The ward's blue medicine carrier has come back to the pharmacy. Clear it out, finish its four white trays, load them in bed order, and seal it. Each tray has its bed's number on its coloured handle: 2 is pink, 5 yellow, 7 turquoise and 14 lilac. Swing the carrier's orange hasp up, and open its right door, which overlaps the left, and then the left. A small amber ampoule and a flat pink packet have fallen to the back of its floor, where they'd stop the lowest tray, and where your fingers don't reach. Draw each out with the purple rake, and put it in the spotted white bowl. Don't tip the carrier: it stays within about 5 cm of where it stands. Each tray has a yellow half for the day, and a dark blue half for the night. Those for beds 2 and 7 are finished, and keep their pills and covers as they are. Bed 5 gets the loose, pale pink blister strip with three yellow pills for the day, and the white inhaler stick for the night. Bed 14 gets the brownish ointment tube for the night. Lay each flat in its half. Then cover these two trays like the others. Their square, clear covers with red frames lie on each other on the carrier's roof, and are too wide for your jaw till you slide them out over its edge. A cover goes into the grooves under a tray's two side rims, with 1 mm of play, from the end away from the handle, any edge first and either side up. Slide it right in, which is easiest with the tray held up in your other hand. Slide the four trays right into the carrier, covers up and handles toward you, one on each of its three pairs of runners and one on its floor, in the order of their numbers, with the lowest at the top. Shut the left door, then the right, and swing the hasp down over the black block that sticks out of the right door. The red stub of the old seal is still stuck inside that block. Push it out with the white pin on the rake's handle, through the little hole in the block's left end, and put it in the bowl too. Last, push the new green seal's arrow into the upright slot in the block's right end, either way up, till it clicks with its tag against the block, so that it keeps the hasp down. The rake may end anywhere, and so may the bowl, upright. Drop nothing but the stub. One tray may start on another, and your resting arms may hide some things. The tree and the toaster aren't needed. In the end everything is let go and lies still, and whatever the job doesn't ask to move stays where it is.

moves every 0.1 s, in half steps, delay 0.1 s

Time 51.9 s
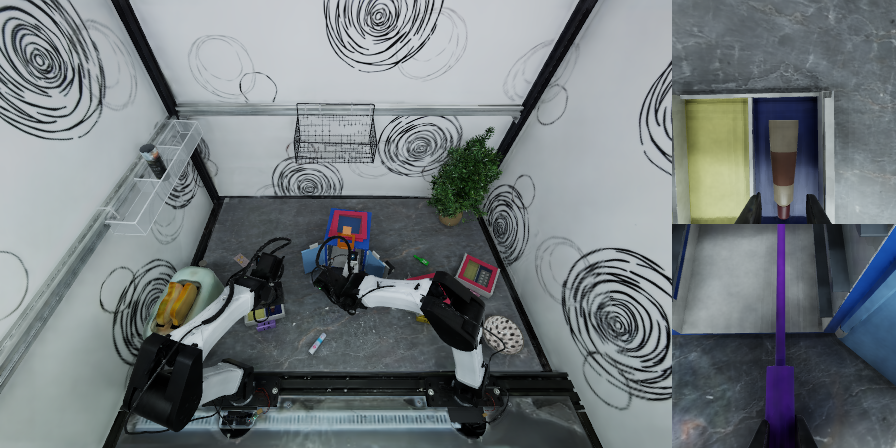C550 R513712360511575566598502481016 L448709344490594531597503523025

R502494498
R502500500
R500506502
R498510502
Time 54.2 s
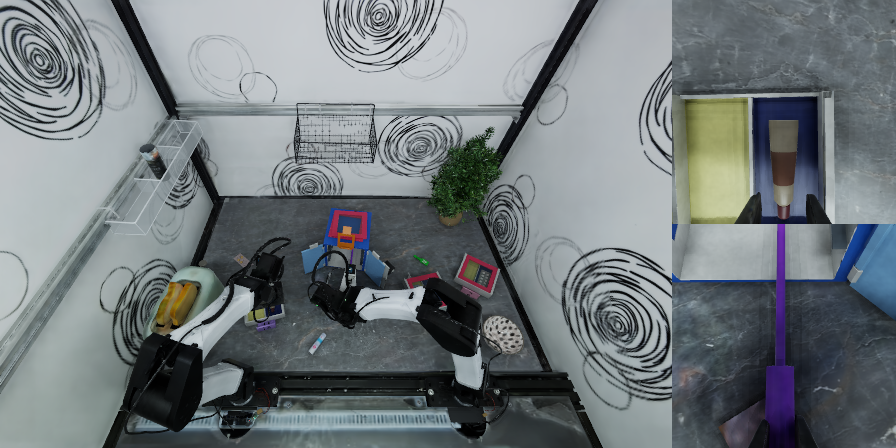C550 R510718350508576564599503483016 L448709344490594531597503523025

R510500418490496501490
R508500416492494501490
R512500418492492501490
R517502419492490501490
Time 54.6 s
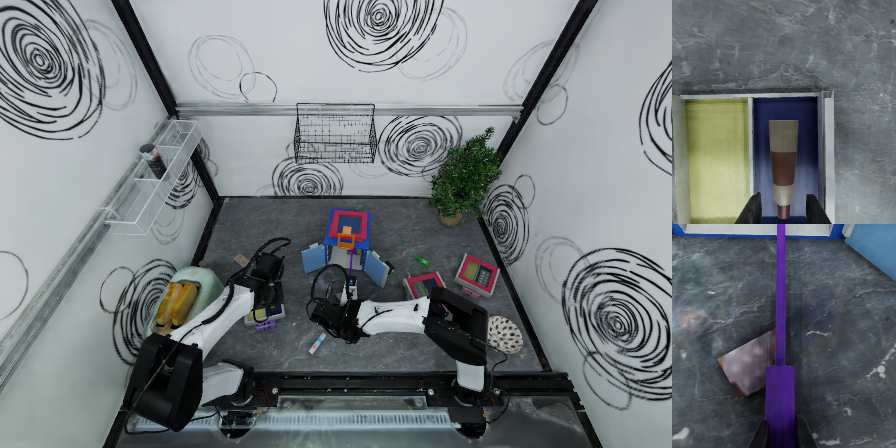C550 R510718339506577563599503487016 L448709344490594531597503523025

R523500425492486501490
R528500430492484503490
R533500436492480503490
R535502441492476503490
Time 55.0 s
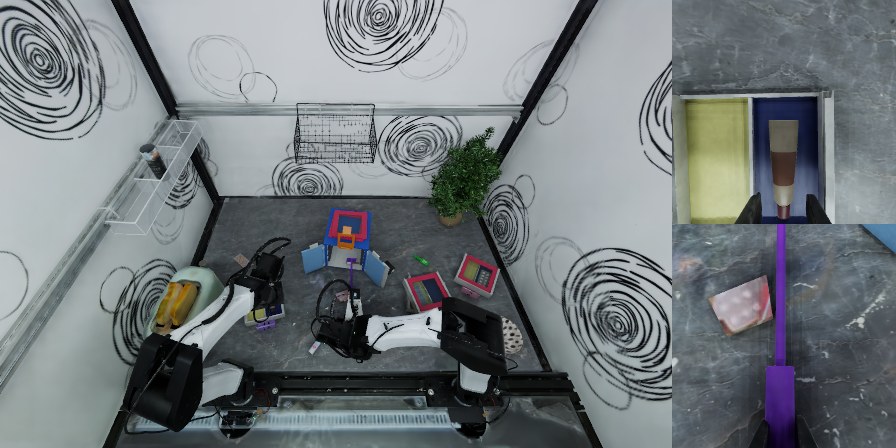C550 R514718329502578562600502495016 L448709344490594531597503523025

R538502447492472501490
R538504449492470499490
R541504451490468499490
R543506451490466497490
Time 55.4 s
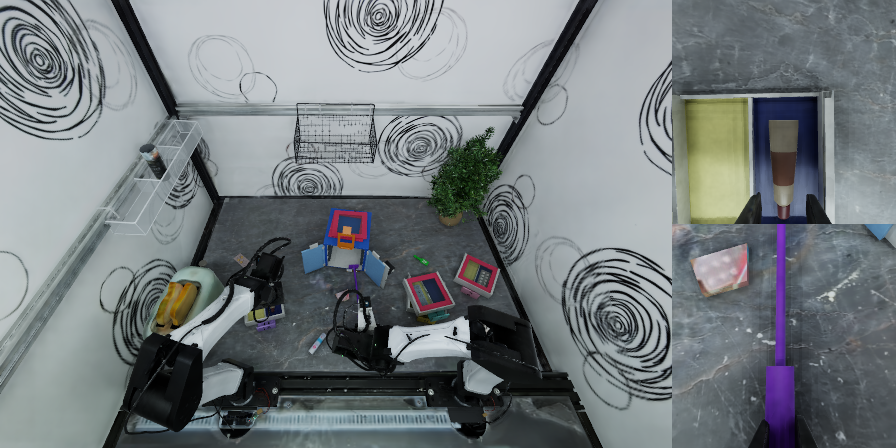C550 R520718323496579562600502504016 L448709344490594531597503523025

R545508452490466497490
R545508454492464497490
R547506458494464497490
R550508460493462495490
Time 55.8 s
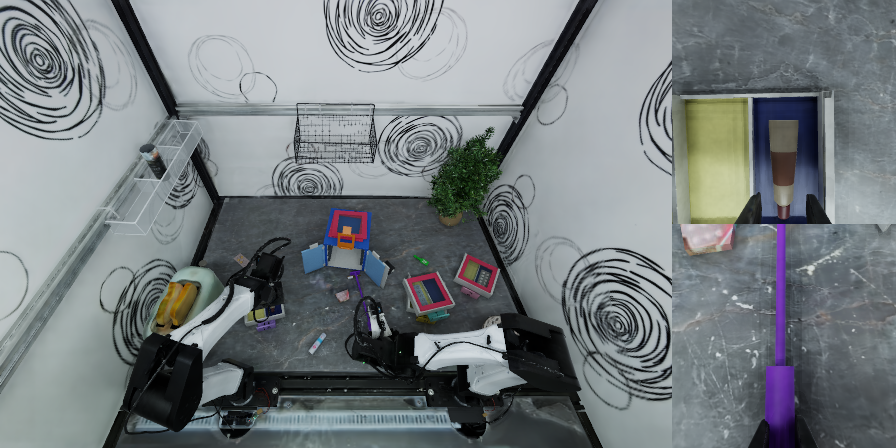C550 R530718317487580558598502520016 L448709344490594531597503523025

R550508462494466497490
R548506464494470499490
R550508466494470499490
R555508469495470495490
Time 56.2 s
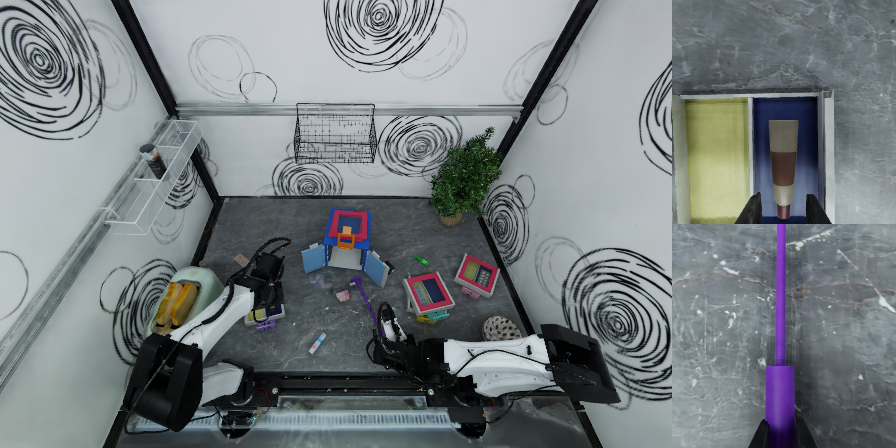C550 R537717313479580555595503532016 L448709344490594531597503523025

R553510472497470492490
R549510474497472492490
R536510482497480492490
R523512487497486490490
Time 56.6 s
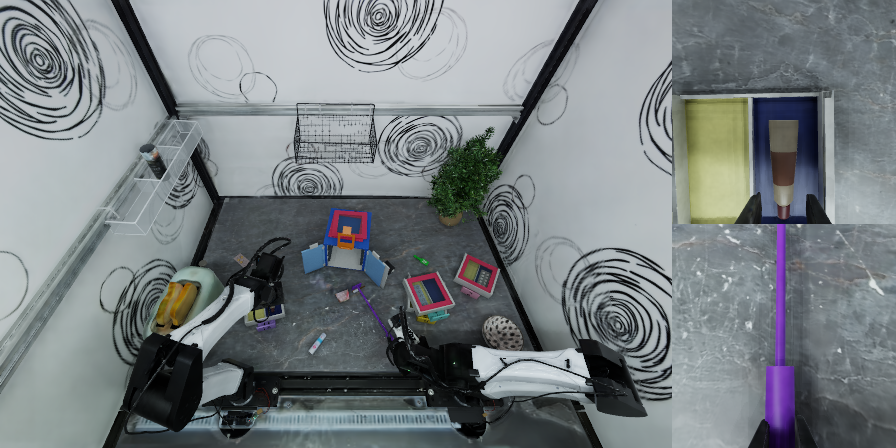C550 R545717309469580551589505546016 L448709344490594531597503523025

R511510491497492492490
R509512493497494494490
R505506495
R505506495
